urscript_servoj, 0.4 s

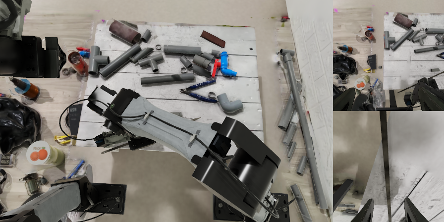R joints 61 116 84 -60 1 -50, 182 86 35, 0 -5 -100, 93 35 -2, 45. L joints 12 77 99 -84 7 10, 275 268 306, 47 -2 -88, 0 -100 2, 92. Camera 55 0 721, 28 3 -96, 5 -100 -1
servoj([1.0577, 2.0192, 1.4631, -1.0545, 0.0180, -0.8768]) # right
rq_move(131) # right
servoj([0.2142, 1.3475, 1.7198, -1.4721, 0.1211, 0.1797]) # left
rq_move(0) # left

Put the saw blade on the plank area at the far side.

servoj([1.0693, 2.0292, 1.4815, -1.0472, 0.0087, -0.8951]) # right
rq_move(133) # right
